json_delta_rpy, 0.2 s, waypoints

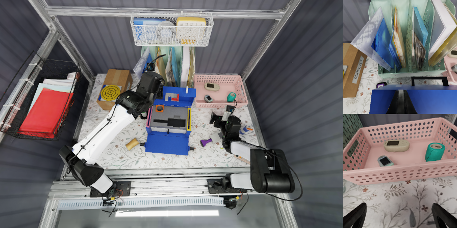R 387 -318 81, 90 -5 -44, -11 -99 -10, 92. L 437 65 305, 82 -8 -56, -9 -100 -1, 8. Camera 1 1 850, 46 -2 -89, -3 -100 1

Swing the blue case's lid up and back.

{"right": {"position": {"x": 0.0, "y": 0.0, "z": 0.1}}, "left": {"position": {"x": 39.9, "y": -0.8, "z": -2.1}, "rotation": {"roll": -0.5, "pitch": -1.5, "yaw": 0.1}, "grip": 0.04}}
